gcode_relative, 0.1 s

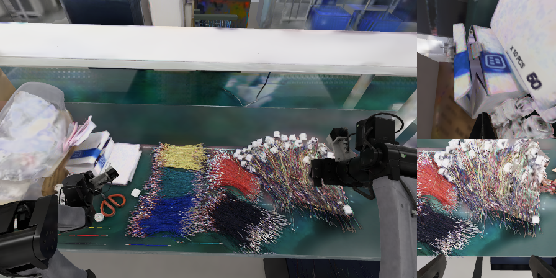R 276 -355 303, 46 -1 -89, -1 -100 1, 92. L 400 449 94, 88 35 -31, -23 -27 -94, 0. Camera -70 -17 820, 68 0 -74, 2 -100 2

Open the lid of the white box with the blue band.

G4 P0
